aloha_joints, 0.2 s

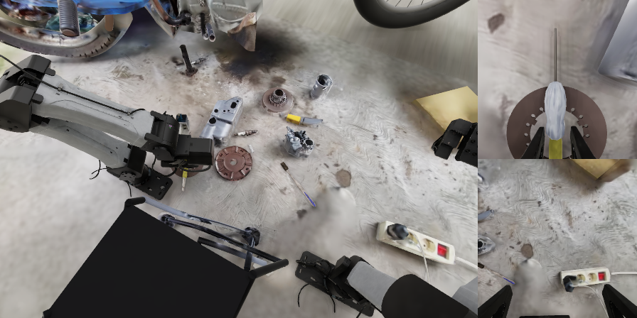R joints -13 77 97 -84 -5 -12, 272 -358 297, 46 -1 -89, -1 -100 1, 95. L joints -64 66 27 -53 -20 -92, 113 212 19, 31 16 -94, 45 -89 -1, 28. Camera -99 -76 700, 38 19 -91, 47 -88 1
[-1.122, 1.146, 0.479, -0.921, -0.352, -1.597, 0.30, -0.222, 1.335, 1.694, -1.467, -0.084, -0.201, 1.00]

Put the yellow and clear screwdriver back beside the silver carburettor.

[-1.130, 1.141, 0.506, -0.952, -0.321, -1.615, 0.35, -0.222, 1.335, 1.694, -1.467, -0.084, -0.201, 1.00]
